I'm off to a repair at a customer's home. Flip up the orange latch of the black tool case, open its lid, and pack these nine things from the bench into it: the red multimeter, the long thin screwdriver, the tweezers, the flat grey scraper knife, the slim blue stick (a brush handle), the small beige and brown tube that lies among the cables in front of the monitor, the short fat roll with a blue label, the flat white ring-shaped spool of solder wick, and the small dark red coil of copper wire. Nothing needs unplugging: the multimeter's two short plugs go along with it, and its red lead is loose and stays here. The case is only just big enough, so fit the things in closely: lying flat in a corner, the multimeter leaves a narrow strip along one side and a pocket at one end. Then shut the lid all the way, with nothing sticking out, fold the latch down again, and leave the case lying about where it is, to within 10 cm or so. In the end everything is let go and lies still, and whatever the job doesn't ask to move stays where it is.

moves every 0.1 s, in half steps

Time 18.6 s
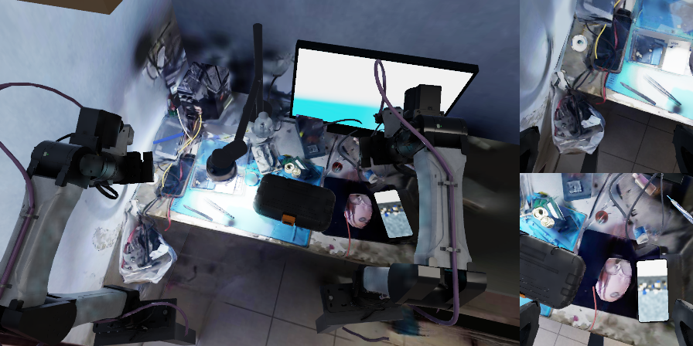C558 R573659360497589545600499508090 L423658348499588548600498507090

R482516491504504499466
R464530479506506501466
R442550465512512500482
R433548460518520501500
R427554461525526502500
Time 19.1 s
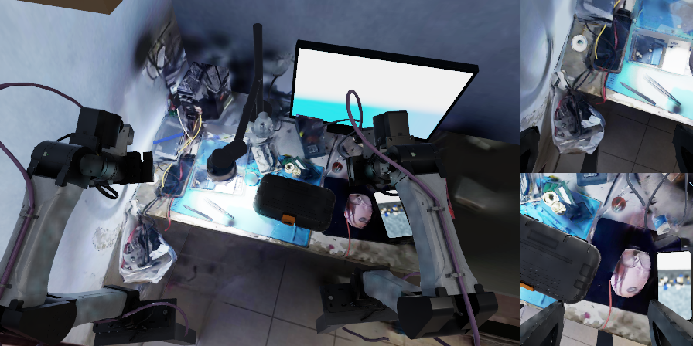C558 R561670352497588547599498510057 L423658348499588548600498507090

R426558465527534504500
R428562469527538504500
R429562471529544505500
R433560472531548505500
R433560472533550507500
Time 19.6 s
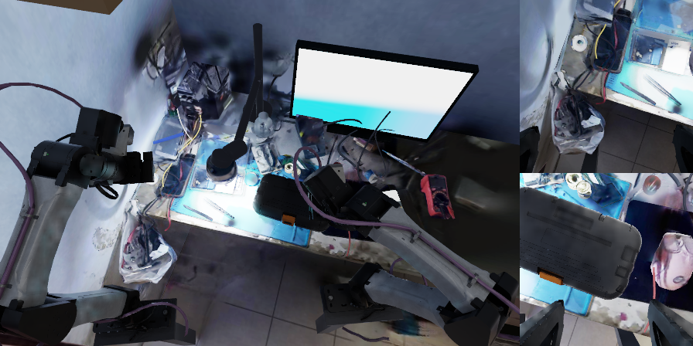C558 R541687340502583555600495504057 L423658348499588548600498507090

R435560472533552507500
R435562472533552507500
R432562470535550507500
R430560469536548508500
R432564470536544508500
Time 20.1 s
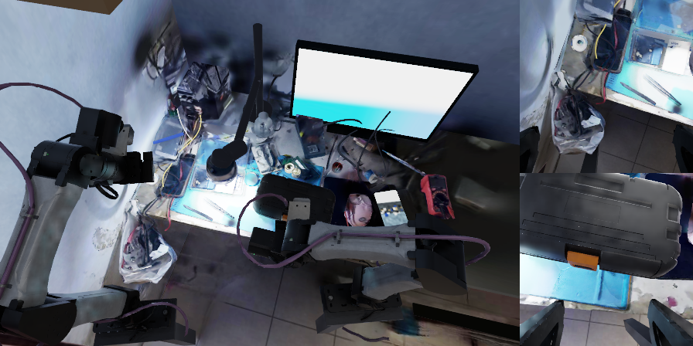C558 R524705329517575564598491485057 L423658348499588548600498507090

R431560475536540510500
R442560495533532515500
R459566511527524514500
R486560525520516513500
R499554531517510507500
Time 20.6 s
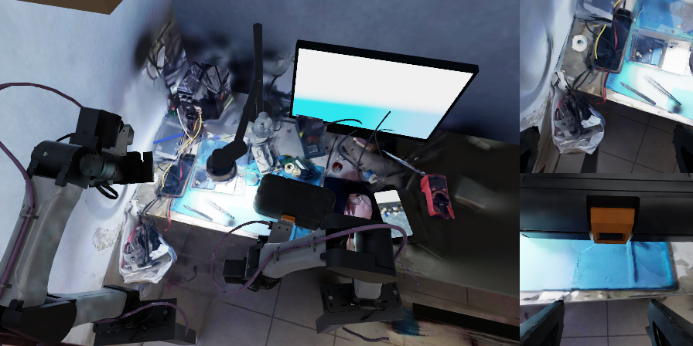C558 R514721327523569569596498471057 L423658348499588548600498507090

R509540531512506502500
R508528527512502498500
R507512519510500496500
R508502515509498494500
R512496512509498491500
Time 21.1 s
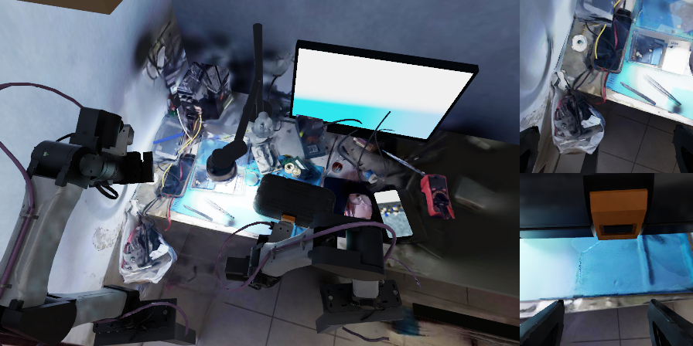C558 R513727329521568570595504468057 L423658348499588548600498507090

R518494511508498489500
R520492511508498487500
R522494509506500485500
R519494507506500487500
R515494504504500489500
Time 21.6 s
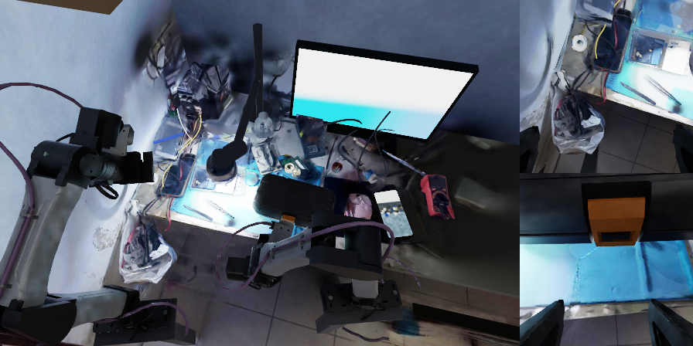C558 R514727330523566572595502468057 L423658348499588548600498507090

R511494502503500493500
R506496501
hold
hold
hold
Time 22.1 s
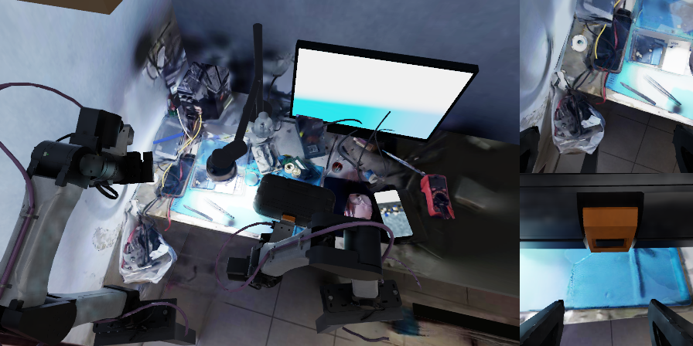C558 R515726330524564573595500469057 L423658348499588548600498507090

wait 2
R505512517
R512522535498502500500
R511520533
R503520532
R494520527499496504500
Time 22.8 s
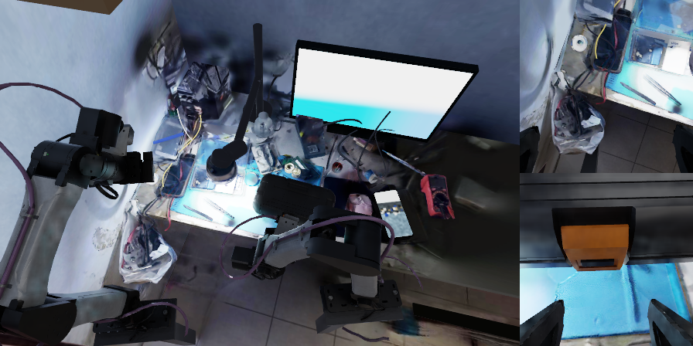C558 R519729335528565571594498466057 L423658348499588548600498507090

R497520529
R496516527
R493512521
R491508520501496504500
R493508519
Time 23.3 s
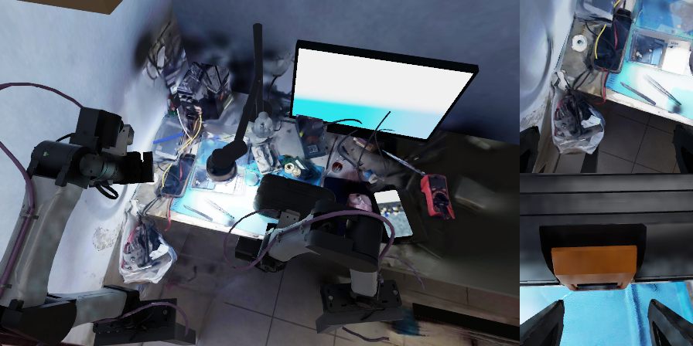C558 R521731340528565570594497466057 L423658348499588548600498507090

R492506515
R494504513
R494504515
R497502517
R494502513
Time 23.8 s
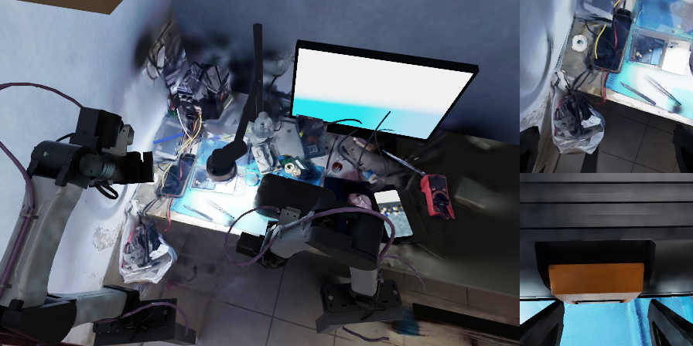C558 R521731342527566570594496467057 L423658348499588548600498507090

R491500509503500506500
R493498509503500508500
R493498509503500508500
R493498509503502508500
R493496507505502505500
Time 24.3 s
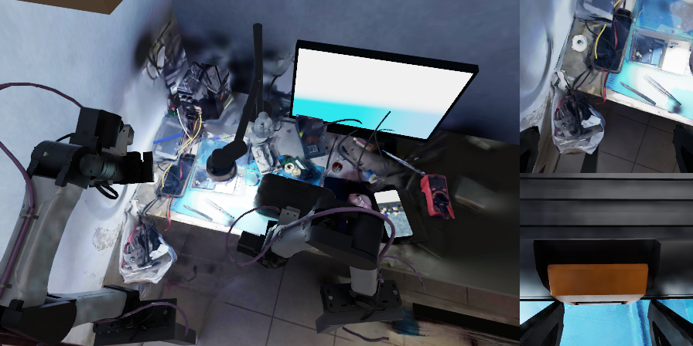C558 R521732342527566570594496467057 L423658348499588548600498507090

R493496507505502505500
R495496505
R495496505
R497496505
R496496503
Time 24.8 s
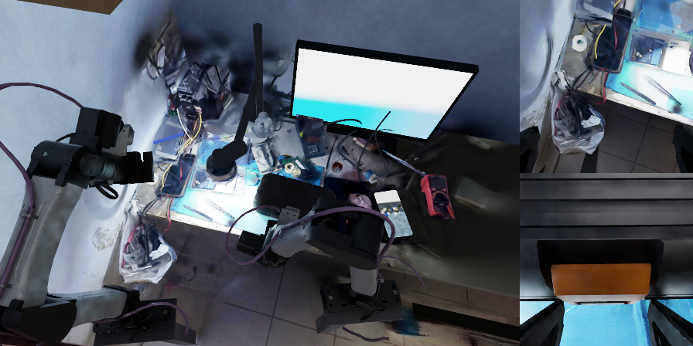C558 R520732343526566570594498467057 L423658348499588548600498507090

R498496502
R498496502
R500496502
R500496502
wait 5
R499494504500500500495
R497490507500500500495
R499492504500500498491
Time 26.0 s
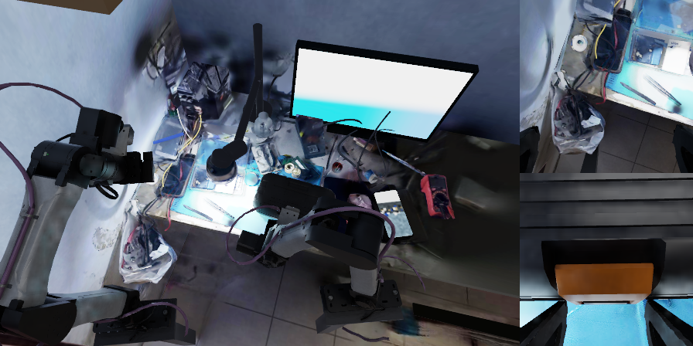C558 R520732343525566571594500467051 L423658348499588548600498507090

R501492504500500498493
R501492504
R498492502
R498492502
R498492502
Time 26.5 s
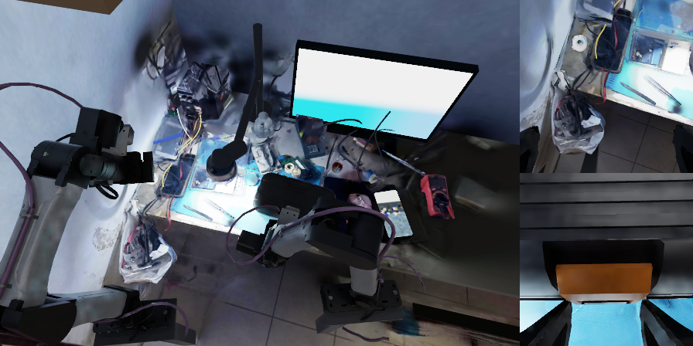C558 R520732343526565571594500466046 L423658348499588548600498507090

R500494502498500498495
R500496502498498498495
R500498500498498500490
R500500498498498498490
R499504496498498498490
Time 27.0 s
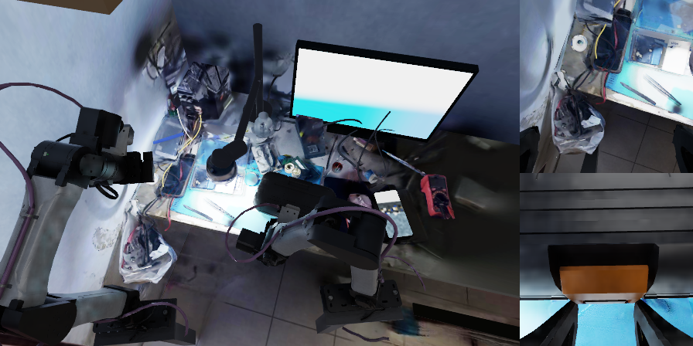C558 R520730344526565571594500466038 L423658348499588548600498507090

R499504496498498498490
R499504496498498498495
R499504496498498498495
R497502492485498504495
R496500488473498508505
